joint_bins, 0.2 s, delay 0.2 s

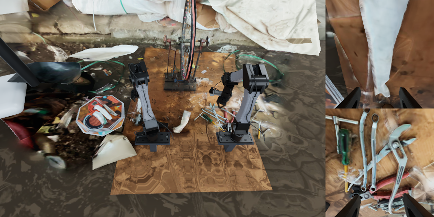R joints 0 106 55 -39 1 -53, 292 -242 122, -1 0 -100, 80 -60 -1, 63. L joints 17 133 83 -39 -1 20, 384 377 57, 0 2 -100, -5 -100 -2, 58. Camera -496 191 1057, 62 0 -78, 0 -100 0

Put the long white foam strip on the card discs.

128 127 127 128 128 128 175 128 128 128 128 128 127 163
